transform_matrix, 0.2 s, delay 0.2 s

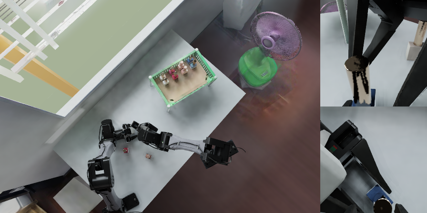R 320 20 68, 54 32 -77, 51 -86 0, 43. L 326 30 27, -21 -96 -19, -98 21 -1, 45. Camera 194 -35 1322, 15 -8 -99, -46 -89 0
right matrix: 0.667 0.509 0.544 0.320 0.394 -0.861 0.323 0.020 0.633 -0.001 -0.774 0.068; gripper: 0.043
left matrix: -0.049 -0.977 -0.209 0.326 -0.184 0.214 -0.959 0.030 0.982 -0.009 -0.190 0.027; gripper: 0.045

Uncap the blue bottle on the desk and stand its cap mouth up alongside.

right matrix: 0.660 0.503 0.558 0.330 0.384 -0.864 0.325 0.021 0.646 0.000 -0.764 0.078
left matrix: -0.040 -0.980 -0.193 0.334 -0.197 0.197 -0.960 0.028 0.980 0.000 -0.201 0.028
